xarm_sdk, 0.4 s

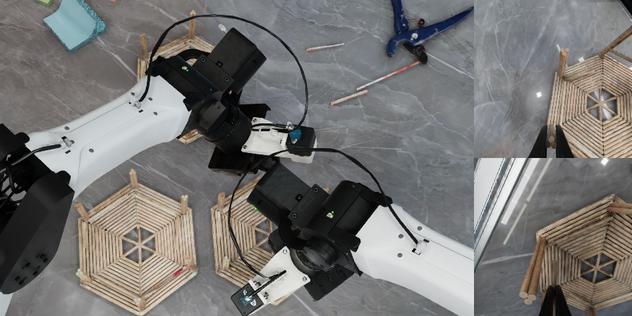R 139 -131 61, -3 6 -100, 83 55 1, 4. L 286 -100 79, -21 -62 -76, -94 35 -2, 10. Camera 0 2 875, 35 -6 -94, -2 -100 5
right.set_servo_cartesian([138.7, -130.9, 61.3, 179.6, -4.0, 123.7])
right.set_gripper_position(34)
left.set_servo_cartesian([286.1, -100.1, 78.7, -178.5, -40.8, -111.4])
left.set_gripper_position(88)

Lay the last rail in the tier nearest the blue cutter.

right.set_servo_cartesian([143.8, -126.2, 57.5, 173.9, -4.8, 124.2])
right.set_gripper_position(0)
left.set_servo_cartesian([286.0, -100.1, 78.8, -178.5, -40.8, -111.5])
left.set_gripper_position(61)
